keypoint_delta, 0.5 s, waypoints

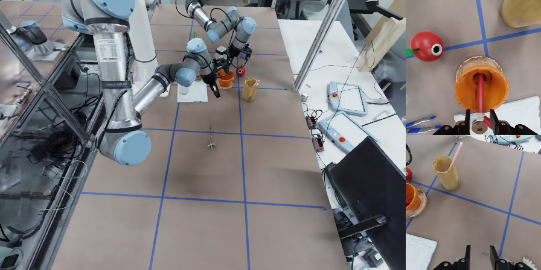R 74 783 815, 33 94 9, 26 0 -96, 35. L 147 866 1148, -33 94 8, -25 0 -97, 36. Camera 1006, 0 82 57, 100 0 0

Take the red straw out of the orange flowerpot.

R500501500499499503501499495 L495505494501501508501501499
